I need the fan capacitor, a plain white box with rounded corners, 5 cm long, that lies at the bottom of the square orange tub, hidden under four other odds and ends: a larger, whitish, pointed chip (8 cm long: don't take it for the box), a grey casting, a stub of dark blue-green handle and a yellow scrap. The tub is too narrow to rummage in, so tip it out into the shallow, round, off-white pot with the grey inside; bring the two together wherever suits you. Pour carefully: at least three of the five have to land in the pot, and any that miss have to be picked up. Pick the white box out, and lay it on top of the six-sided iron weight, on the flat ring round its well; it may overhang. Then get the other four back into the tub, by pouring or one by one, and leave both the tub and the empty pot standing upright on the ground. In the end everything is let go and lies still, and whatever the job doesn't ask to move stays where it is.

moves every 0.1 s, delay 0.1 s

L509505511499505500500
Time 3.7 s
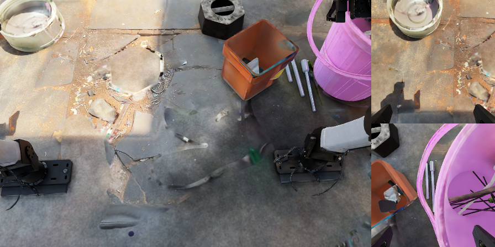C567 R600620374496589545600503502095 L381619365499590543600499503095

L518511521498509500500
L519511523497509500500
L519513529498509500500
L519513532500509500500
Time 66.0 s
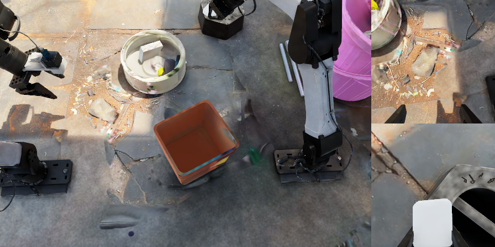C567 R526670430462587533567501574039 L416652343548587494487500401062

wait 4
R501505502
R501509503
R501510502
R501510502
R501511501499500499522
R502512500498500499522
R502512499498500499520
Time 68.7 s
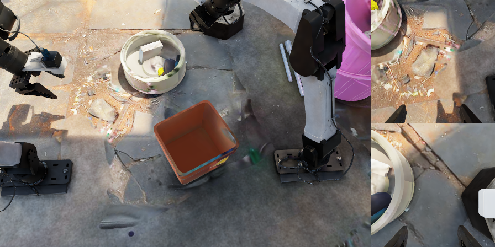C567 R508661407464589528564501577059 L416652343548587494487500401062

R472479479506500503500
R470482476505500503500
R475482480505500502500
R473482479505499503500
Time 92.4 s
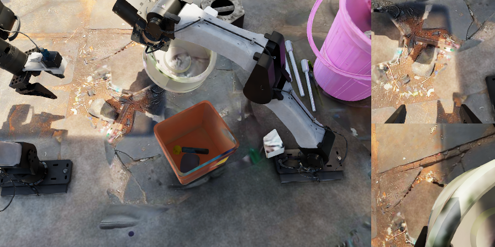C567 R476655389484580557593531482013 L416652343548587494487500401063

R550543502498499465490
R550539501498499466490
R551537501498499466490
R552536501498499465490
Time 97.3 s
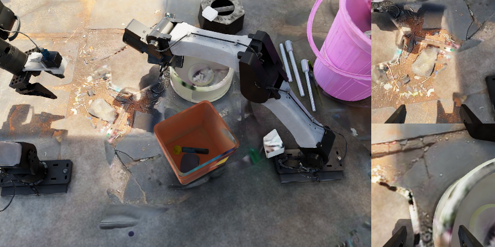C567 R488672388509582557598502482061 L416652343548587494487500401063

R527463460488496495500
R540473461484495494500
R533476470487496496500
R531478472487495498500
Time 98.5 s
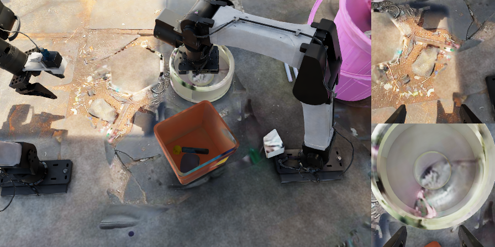C567 R514660363508597524600493495061 L416652343548587494487500401063

R530492474488493503506
R538495469485493502500
R530492476489494503500
R528490476490494503500
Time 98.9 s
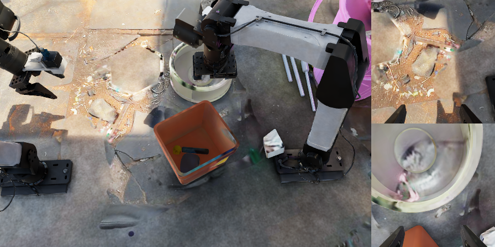C567 R525660356505599512600495500067 L416652343548587494487500401063

R531493472489493502500
R538496467487493501500
R531494473489495501500
R531494472490495501507
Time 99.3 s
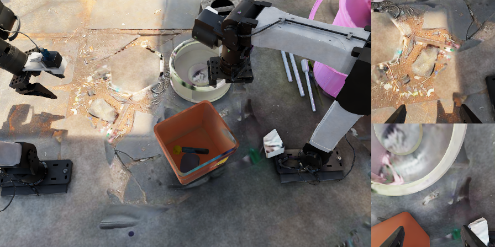C567 R534660350504600503600496504068 L416652343548587494487500401063

R533496470489495501507
R540499465488494500500
R532496472490495500500
R530497470490495500500
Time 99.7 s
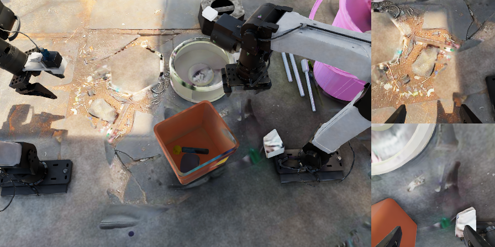C567 R543660343503600495600497506073 L416652343548587494487500401063

R531500468490495500500
R538504463488495500500
R531500469490496500500
R528502469491496500505
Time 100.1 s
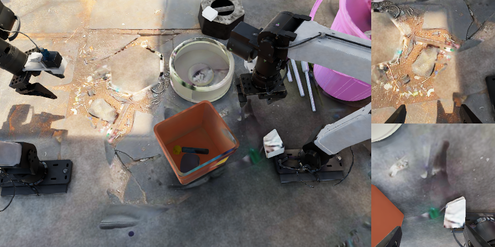C567 R553662335503599488600498509074 L416652343548587494487500401063

R526506469491496500505
R528509468491496500500
R524506473492497500500
R518502478493497501500
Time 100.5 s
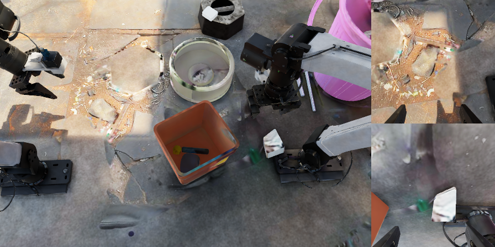C567 R559666329504598483599498511077 L416652343548587494487500401063

R514503481494497500500
R513504483495498500500
R512505484495498500500
R510504487496498500500
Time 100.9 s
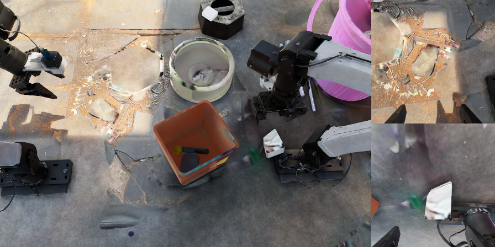C567 R563668325505598480599498512077 L416652343548587494487500401063

R507503489497498501500
R506503490497499501500
R506503490497499501500
R505502491497499501500
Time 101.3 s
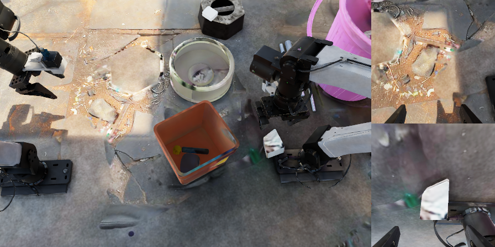C567 R565670323505597478599497512077 L416652343548587494487500401063

R504500493
R503498494
R503497494
R503497494
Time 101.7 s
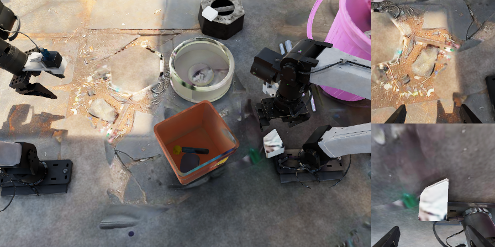C567 R565671323505597478599498512077 L416652343548587494487500401063

R503497494
R503498494
R503498495
R503499495
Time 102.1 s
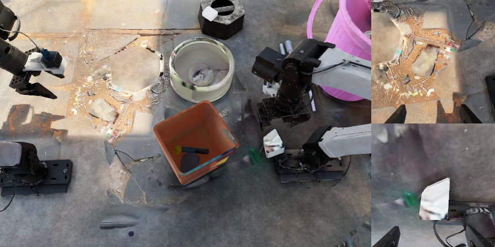C567 R565670322504597477599499513077 L416652343548587494487500401063

R503499497
R502499498
hold
hold
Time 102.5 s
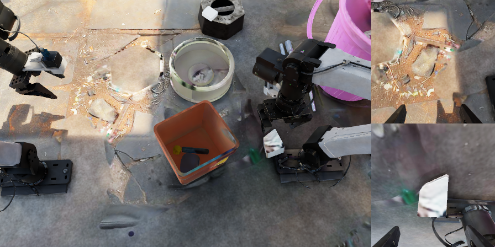C567 R566670321504597476599499513077 L416652343548587494487500401063

hold
hold
R499515498501502500500
R499528496501504501500
R498531497502504501500
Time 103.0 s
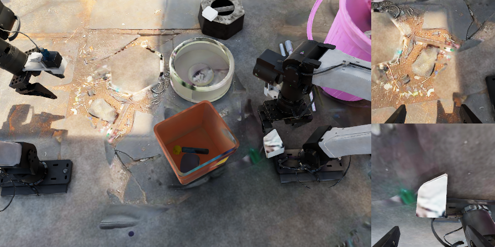C567 R568675319506596474599497512077 L416652343548587494487500401063

R493528501503504503500
R488523505505503504500
R489522504504502504500
R490519504504502503500
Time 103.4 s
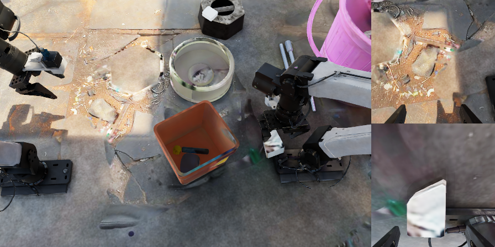C567 R568682318505597475599497510077 L416652343548587494487500401063

R491516504503502503500
R491514504503502502500
R492513503502501502500
R493512503
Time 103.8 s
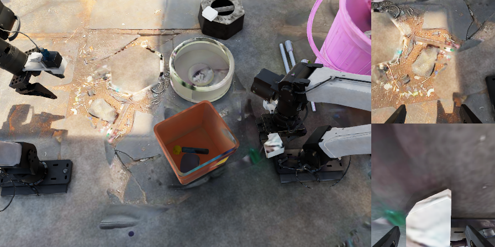C567 R567686318504597476600498509077 L416652343548587494487500401063

R493512503
R494510503
R494508503
R494506502
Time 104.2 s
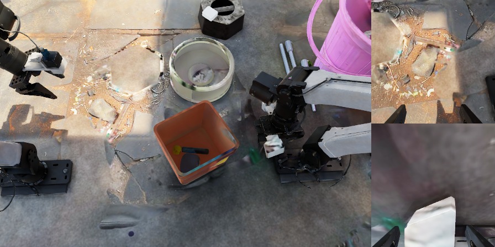C567 R567688318503597476600499509077 L416652343548587494487500401063

R494504502
R495504502
R496503502
R496503501
